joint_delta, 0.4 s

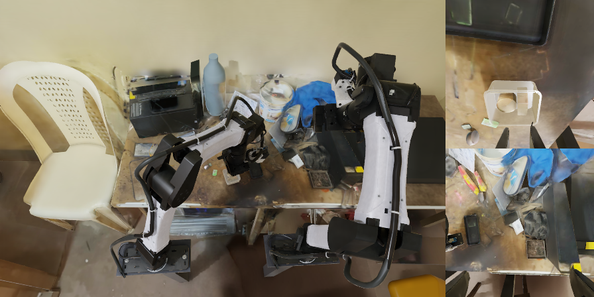R joints -14 77 99 -85 -5 -11, 269 -282 308, 47 -2 -88, -3 -100 1, 92. L joints -45 116 91 -69 1 31, 262 -25 62, -5 5 -100, -97 -26 4, 16. Camera -127 27 845, 53 -2 -85, -5 -100 0

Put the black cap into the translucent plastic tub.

L589456516456496446507
